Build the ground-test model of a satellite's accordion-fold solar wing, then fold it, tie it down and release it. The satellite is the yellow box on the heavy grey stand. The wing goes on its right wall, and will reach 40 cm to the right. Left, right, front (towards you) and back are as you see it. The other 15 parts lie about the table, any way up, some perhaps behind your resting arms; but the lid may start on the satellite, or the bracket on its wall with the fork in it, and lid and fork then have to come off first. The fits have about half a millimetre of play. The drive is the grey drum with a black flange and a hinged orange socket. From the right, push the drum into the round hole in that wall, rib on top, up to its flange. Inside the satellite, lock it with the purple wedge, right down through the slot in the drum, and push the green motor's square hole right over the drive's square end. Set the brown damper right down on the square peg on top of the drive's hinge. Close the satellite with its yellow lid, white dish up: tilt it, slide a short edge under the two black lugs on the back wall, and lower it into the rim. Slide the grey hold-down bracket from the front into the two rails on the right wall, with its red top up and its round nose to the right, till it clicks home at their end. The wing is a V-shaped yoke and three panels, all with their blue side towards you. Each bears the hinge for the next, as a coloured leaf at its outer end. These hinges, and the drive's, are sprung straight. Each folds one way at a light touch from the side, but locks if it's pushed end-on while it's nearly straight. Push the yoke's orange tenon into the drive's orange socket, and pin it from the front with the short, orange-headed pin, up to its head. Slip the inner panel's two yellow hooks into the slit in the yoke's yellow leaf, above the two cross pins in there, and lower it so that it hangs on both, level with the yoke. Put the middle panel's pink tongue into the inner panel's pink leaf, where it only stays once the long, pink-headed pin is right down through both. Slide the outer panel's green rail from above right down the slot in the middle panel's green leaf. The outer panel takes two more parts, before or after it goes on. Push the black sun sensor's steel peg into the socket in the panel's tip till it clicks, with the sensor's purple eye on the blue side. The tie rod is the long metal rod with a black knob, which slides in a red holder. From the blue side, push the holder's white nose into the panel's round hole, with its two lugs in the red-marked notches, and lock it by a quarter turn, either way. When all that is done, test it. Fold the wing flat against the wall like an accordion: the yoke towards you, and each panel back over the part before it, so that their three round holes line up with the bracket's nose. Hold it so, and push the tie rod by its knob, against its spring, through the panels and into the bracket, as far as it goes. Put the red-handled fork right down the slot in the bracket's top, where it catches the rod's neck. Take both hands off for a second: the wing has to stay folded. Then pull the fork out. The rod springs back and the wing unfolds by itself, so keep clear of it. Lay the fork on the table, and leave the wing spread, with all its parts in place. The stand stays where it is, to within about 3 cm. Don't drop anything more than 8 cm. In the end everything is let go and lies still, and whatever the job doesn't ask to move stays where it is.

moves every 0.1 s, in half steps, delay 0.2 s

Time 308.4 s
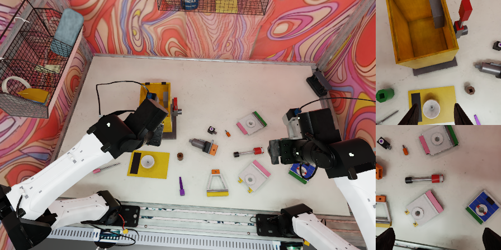C562 R574661316495590544599501510091 L473663336507581559598505481039

L553486572547476490500
L546486563540478490500
L542486556539478489500
L534486549536478488500
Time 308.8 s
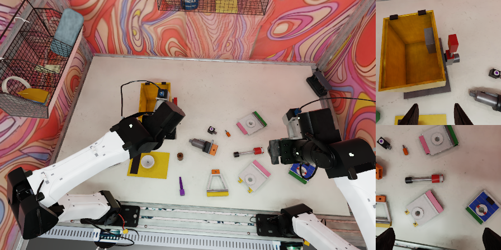C562 R574661316495590544599501510091 L482665345505569572599505489039

L531488542534480489500
L522490533526484491500
L513492531520486493500
L504492529516488495500
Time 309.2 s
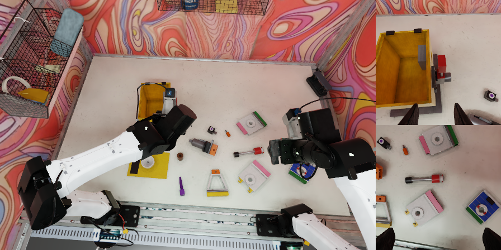C562 R574661316495590544599501510091 L488665351502558582600502496039

L503500528513490498500
L500504527510492500500
L502506526508494501500
L497506527508492501500
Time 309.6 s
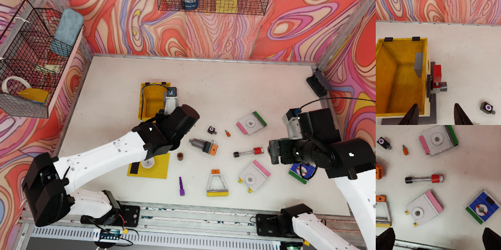C562 R574661316495590544599501510091 L490665354501553585600499499039

L495506526507492502500
L494504519505494504500
L493500515505494504500
L491500512504496505500
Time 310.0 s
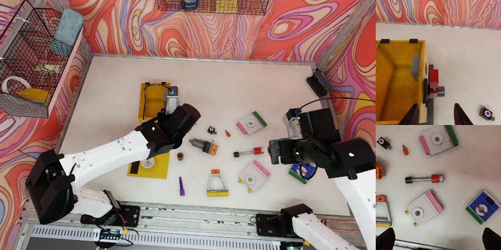C562 R574661316495590544599501510091 L491666357501551586600497500039

L491502512504494505500
L490502510504494505500
L492502509504494505500
L492502509502496506500
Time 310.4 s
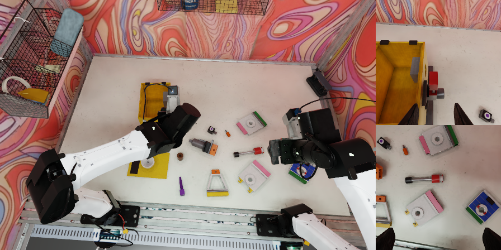C562 R574661316495590544599501510091 L491666357501550587600497500039

L492504509502496506500
L492504509502496506500
L492504509502496506500
L492504509502496506500
L492504509502496506500
L492504509502494506500
L492504509504494505500
L493502508502496503500
L493500508
L493498508
L494500505
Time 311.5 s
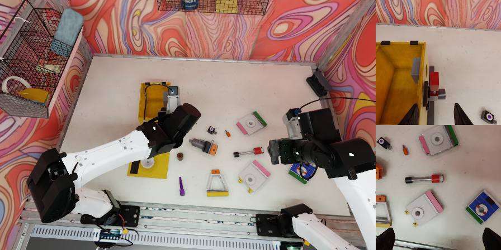C562 R574661316495590544599501510091 L490666358500550587600498501039

L494500505
L495500504
L495498504
L495498504
L495498504
L495498504
L495498504
L495498504
L495498504
L498500504
hold
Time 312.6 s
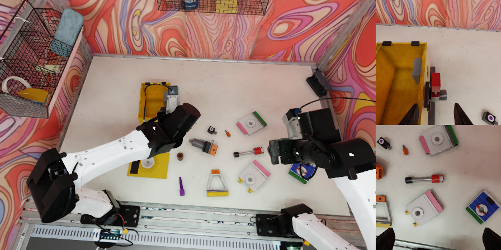C562 R574661316495590544599501510091 L490666358499549587600499501039

hold
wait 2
L501508512
L501516524498498501500
L502518533
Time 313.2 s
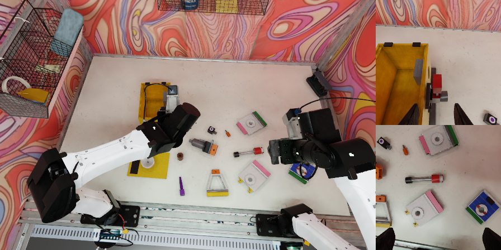C562 R574661316495590544599501510091 L490666359499549587600499502039

L505518531
L511506522
L514500519501506494500
L515500517499506496500
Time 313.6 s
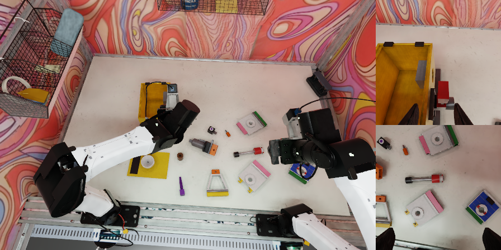C562 R574661316495590544599501510091 L488670363494550587600502505039

L513502515499506496500
L513502515499506496500
L516500515499506496500
L515500514499506496500
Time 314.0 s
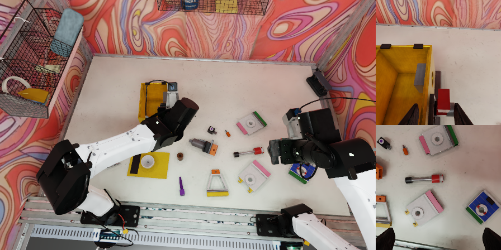C562 R574661316495590544599501510091 L488671366494550587600502505039

L515500514499506496500
L514494509501506494500
L515492507501504494500
L515492504501504494500
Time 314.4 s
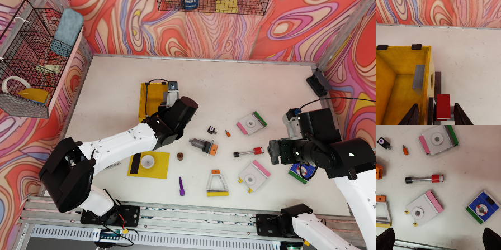C562 R574661316495590544599501510091 L488673367494550587600503505039

L514494502501504494500
L514492502501504494500
L514492502501504494500
L513492501499504496500
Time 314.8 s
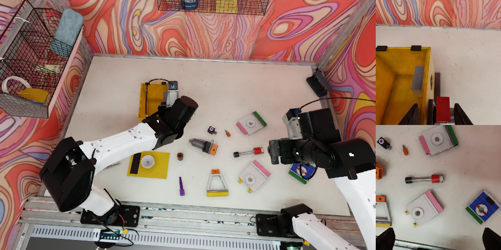C562 R574661316495590544599501510091 L488673368495549587600502505039

L513494501499504496500
L513494501499504496500
L513494501499504496500
L513494501499504496500
L513494501499504496500
L511494502499504496500
L511494502
L508494501
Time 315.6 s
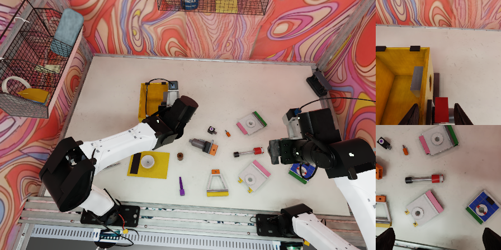C562 R574661316495590544599501510091 L488672368496550587600502504039

L506496501
L504496499
L503496500
L503496500
L503496500
L503496500
L503496500
L503496500
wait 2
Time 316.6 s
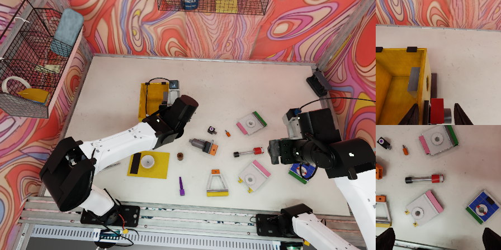C562 R574661316495590544599501510091 L489672368497550587600500503039

hold
L500500500500500500461
L500500500500500500461
L499500498500500500484
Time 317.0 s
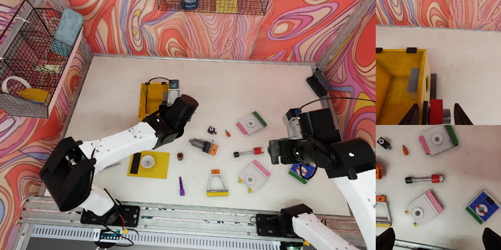C562 R574661316495590544599501510091 L490672368497550587600500503028

L500500500500500500490
L500500500500500500490
L500500500500500500490
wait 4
L500492503503498498507
L500482507506498495500
L500480507506498495500
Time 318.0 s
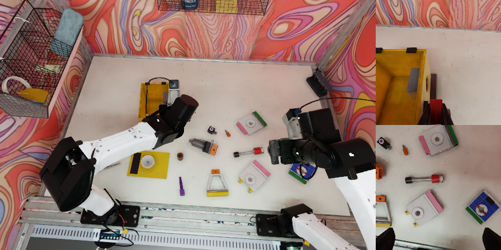C562 R574661316495590544599501510091 L490672368497550587600500503011

L500478507506498495500
L500476507506498495500
L500474507505498496500
L500472507505498496500
L499470506506498495500
L499470506506498495500
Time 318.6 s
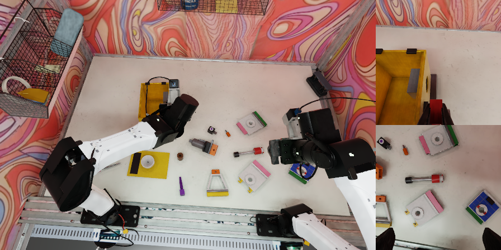C562 R574661316495590544599501510091 L490671368497550587600500503012

L499468506506498495500
L499464506506498495500
L499460506506498495500
L499458506508498494500
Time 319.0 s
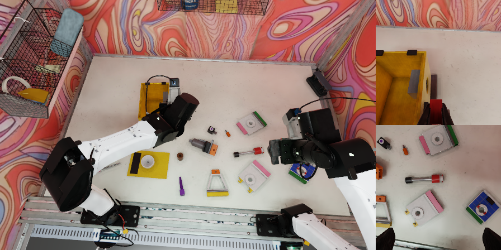C562 R574661316495590544599501510091 L490670368497550587600501503012

L499456506508498494500
L498452504508498494500
L496448505510498493500
L496444505510498493500
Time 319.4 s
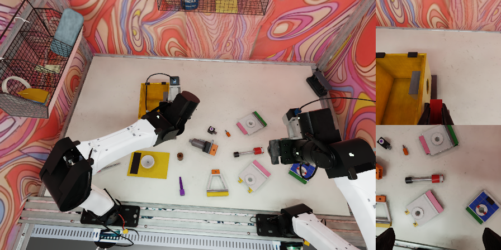C562 R574661316495590544599501510091 L490668368497551586600502503012

L496440505508498491500
L497438502508498491500
L499440498507498492500
L499444496505500494500
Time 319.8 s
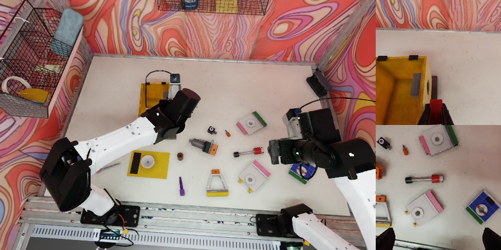C562 R574661316495590544599501510091 L490666369496551586600503502012

L500450493504500495500
L498454491504500495500
L494462489
L493470490
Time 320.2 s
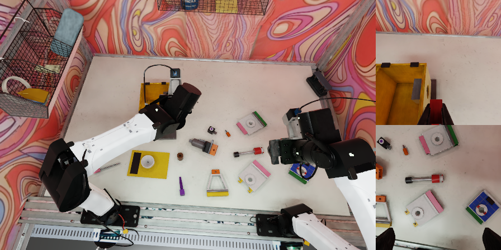C562 R574661316495590544599501510091 L491660369497550586600502502012

L493474490
L493478490
L493482490
L493482490
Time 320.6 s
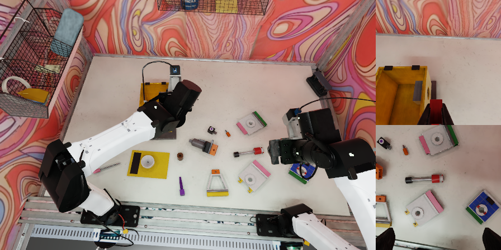C562 R574661316495590544599501510091 L491658369497551586600502502012

L494482492
L495482494
L496486495
L496488495
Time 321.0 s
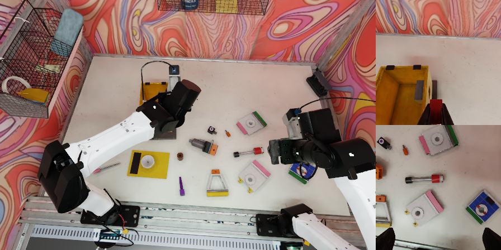C562 R574661316495590544599501510091 L490657369497551586600502503012

L496488495
L496486495
L496488495
L496486495
L498486497
L498488497
L498488497
L496488495
L496488495
L474476509502492493500
L451462524502484489500
L452460526502484489500
L439456528501482487500
L435462523498482487500
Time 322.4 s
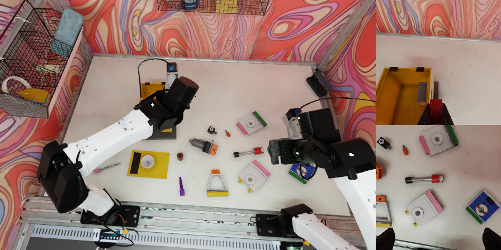C562 R574661316495590544599501510091 L487655371495551586600500506012

L425460526496480488500
L443468517497484490500
L444468512497486490500
L438472511494484489500
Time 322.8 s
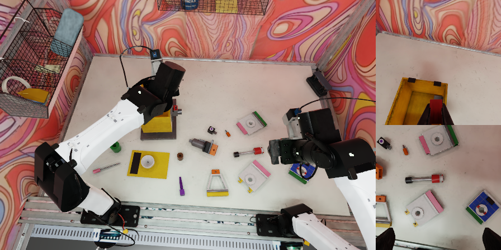C562 R574661316495590544599501510091 L477648377488551585598494517012

L422464515496480488500
L438470511497484490500
L439476505497484490500
L436478500494484489500
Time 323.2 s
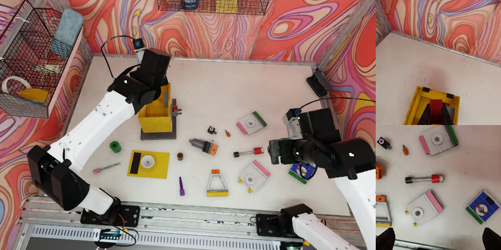C562 R574661316495590544599501510091 L467642380483552584596489526012

L419468505496480488500
L437472502497484490500
L440476497497484490500
L438480493494484489500
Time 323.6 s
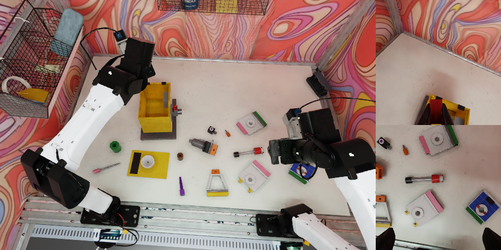C562 R574661316495590544599501510091 L456637382478554581592484536012

L421474494496480488500
L438480493497484490500
L442486488496484491500
L439484485494484489500
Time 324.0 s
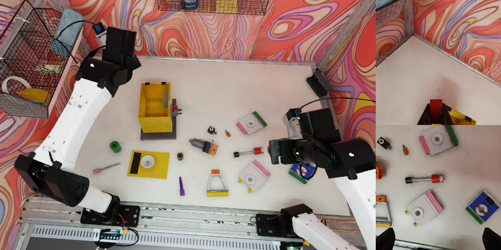C562 R574661316495590544599501510091 L445632383473555579587479545012

L423474483498478487500
L441482487497482490500
L441502484492484489500
L435518483487484485500
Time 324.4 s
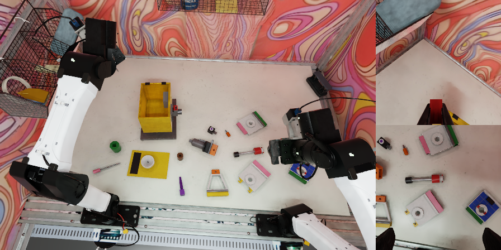C562 R574661316495590544599501510091 L434626381468556577581474553012

L428520486485482483500
L449550495477486482500
L476582505470496480500
L493604510465500479500
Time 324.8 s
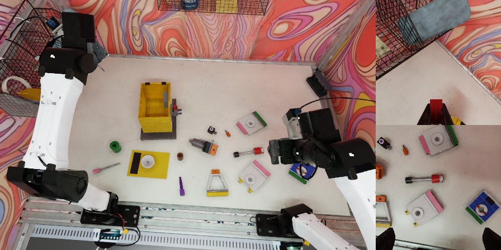C562 R574661316495590544599501510091 L423625379464560571573470562012

L494614509462502478500
L495616504462500478500
L496610498465500479500
L497614492463500477500
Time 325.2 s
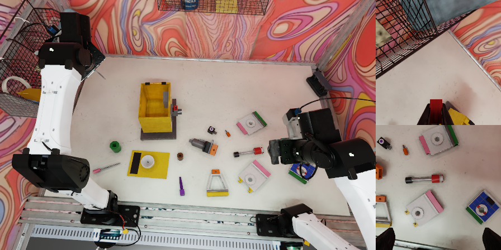C562 R574661316495590544599501510091 L420637381469573561569473567012

L497618490461498474500
L496608488464498474500
L500612483463496473500
L502614476460496470500
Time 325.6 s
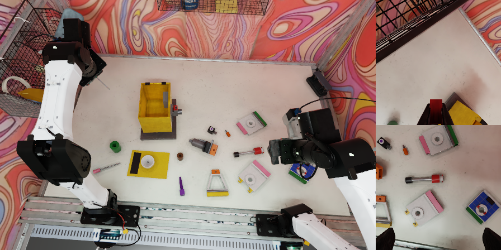C562 R574661316495590544599501510091 L419650381477584549567476571012

L505614469459496471500
L506642458447494462500
L516640451445498466500
L530634446445502469500
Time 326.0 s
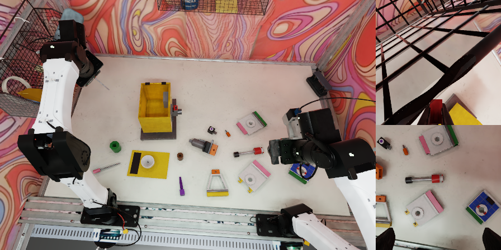C562 R574661316495590544599501510091 L415653384480585549563473573012

L500500500500500500500
L500500500500500500500
hold
L503506498
L502504499
L500502500500500500500
L500500500
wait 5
L500524497492500493500
L501548494483500487500
L502576489473498480500
L503606483463498473500
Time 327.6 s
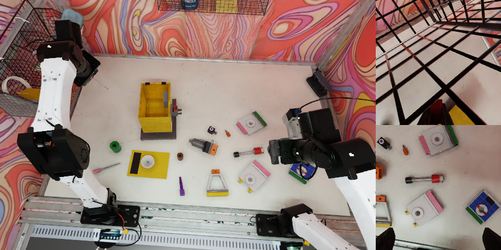C562 R574661316495590544599501510091 L414654384482585549561471574012

L501612482461498474500
L501642472450498470500
L500642470450500472500
L497640470451500477500
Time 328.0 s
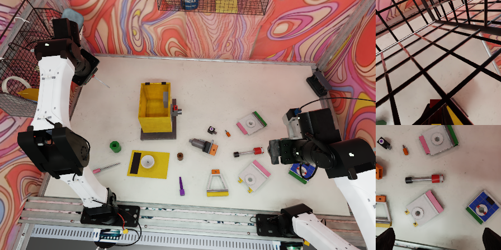C562 R574661316495590544599501510091 L415653385487586549558467575012

L499664458441498471500
L496664458443498473500
L496664458441498474500
L495664459443498477500
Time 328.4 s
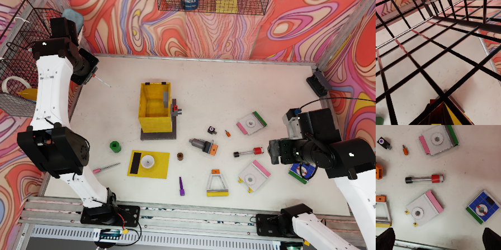C562 R574661316495590544599501510091 L416653385491587549557464574012

L493662460442498478500
L492664459443498480500
L490662460443498480500
L490664460443498480500
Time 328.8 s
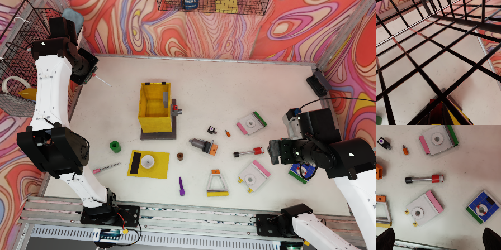C562 R574661316495590544599501510091 L416653385493587549556463574012

L490662460443498480500
L492662459443498480500
L492662459443498480500
L492662459441498481500
L492662459441498481500
L490662460441498481500
L500500500500500500500
hold
L499516498
L499518498
L500514500
L500504500499500498500
L500500500500500500500
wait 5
L500488500
L500478500
L509464496
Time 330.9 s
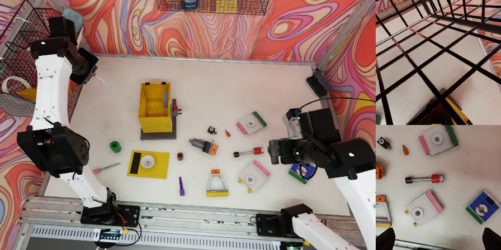C562 R574661316495590544599501510091 L416652385493587549556462574012

L514458489
L541474475495500504500
L566492464490500503500
L562504467488500501500
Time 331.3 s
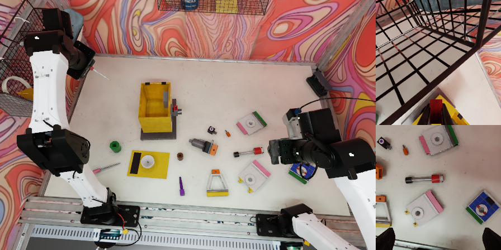C562 R574661316495590544599501510091 L418644385493584553556459572012

L564500463493496500500
L558496460496492501500
L556498461498492501500
L553504464498494501500
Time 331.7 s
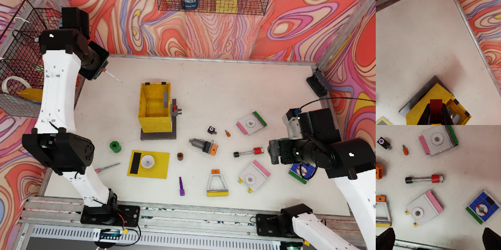C562 R574661316495590544599501510091 L429644383495586550558462572012

L537512470497492502500
L526514478497492502500
L521510485500494503500
L512508486500494503500
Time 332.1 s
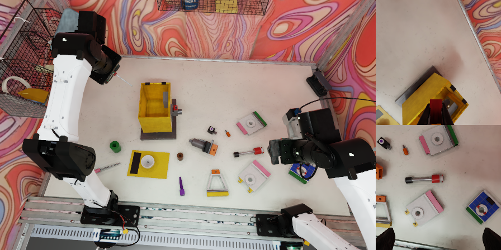C562 R574661316495590544599501510091 L439644378495587549557462573012

L509504488
L509502488
L511504487
L513506488
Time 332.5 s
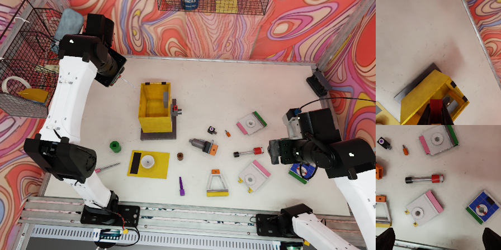C562 R574661316495590544599501510091 L442645377494587548556463574012

L512506489
L508506491
L504504492
L500502493
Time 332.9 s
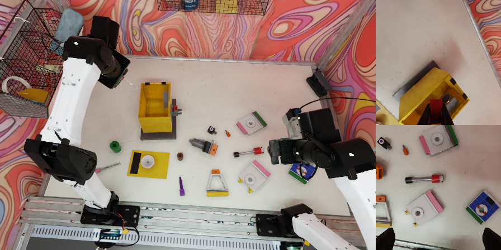C562 R574661316495590544599501510091 L444646376494587548556463574012

L498500494
L497500492
L497500492
L497500492
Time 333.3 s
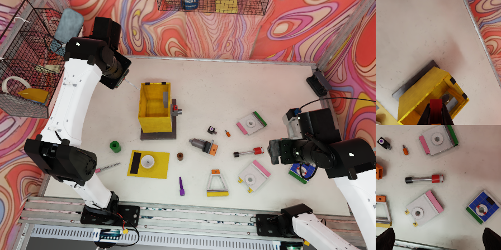C562 R574661316495590544599501510091 L445647376494587548556463574012

L497500492
L497500492
L497500492
L497500492
L498500494
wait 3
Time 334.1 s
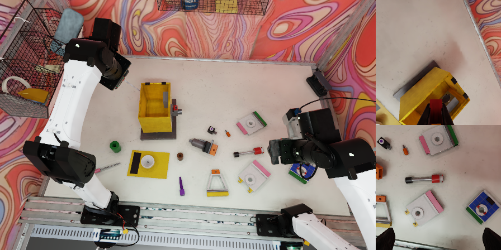C562 R574661316495590544599501510091 L444646375493587549556463574012

hold
hold
hold
hold
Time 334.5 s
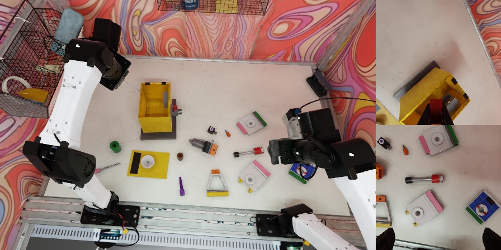C562 R574661316495590544599501510091 L444647375492587549556463574012

hold
L491512502495506506500
L482524503490512510500
L475540503481520519500
L472556506475528523500
L465570506469532528500
L460580502463536530500
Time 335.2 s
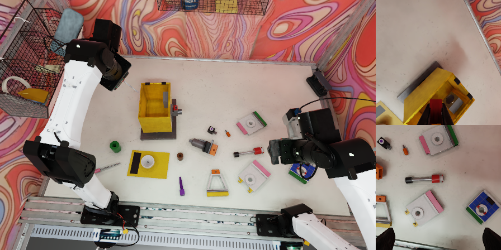C562 R574661316495590544599501510091 L443648375491587548561467572011

L459582498460538530500
L458578494461540528500
L459576488460542527500
L459574485459542525500
